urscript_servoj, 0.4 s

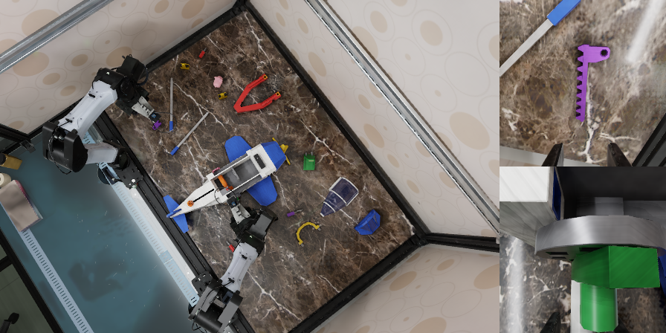R joints 23 95 43 -20 -30 -59, 251 -108 34, 4 57 -82, 100 -7 0, 33. L joints 29 76 54 -67 0 104, 182 404 111, 1 0 -100, -97 -26 0, 32. Camera 262 -157 1346, 9 12 -99, 81 -59 0
servoj([0.4037, 1.6563, 0.7515, -0.3465, -0.5243, -1.0383]) # right
rq_move(164) # right
servoj([0.5097, 1.3244, 0.9381, -1.1690, 0.0034, 1.8146]) # left
rq_move(166) # left

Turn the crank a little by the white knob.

servoj([0.4045, 1.6566, 0.7515, -0.3444, -0.5187, -1.0382]) # right
rq_move(178) # right
rq_move(165) # left
